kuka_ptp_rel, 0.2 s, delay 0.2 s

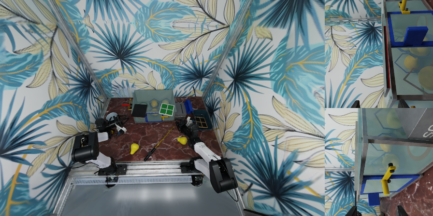R joints 11 61 17 30 -22 78, 322 -187 173, 82 52 -23, -13 -22 -97, 43. L joints 14 91 28 67 74 88, 342 220 204, 49 -87 1, 2 1 -100, 43. Camera -105 -34 923, 60 -4 -80, -3 -100 3

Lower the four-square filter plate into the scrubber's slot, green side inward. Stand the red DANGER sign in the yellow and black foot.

R: PTP_REL {A1 1.65, A2 3.82, A3 -1.66, A4 7.93, A5 1.49, A6 3.70}
R: GRIP(44.5)
L: GRIP(43.6)
